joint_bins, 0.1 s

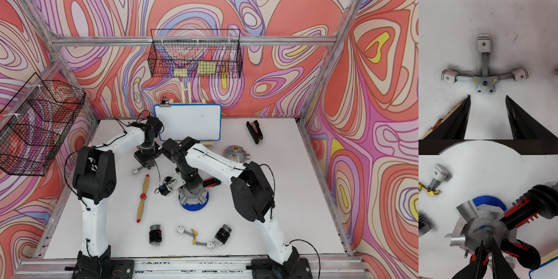R joints 49 125 110 -75 0 -72, 282 17 101, 1 0 -100, 85 52 1, 10. L joints -16 125 100 -59 -10 -62, 436 211 55, 15 15 -98, 72 -69 0, 54. Camera -124 -58 881, 64 0 -77, -1 -100 0

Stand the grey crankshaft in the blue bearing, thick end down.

128 129 130 126 128 143 12 128 128 128 128 128 128 159
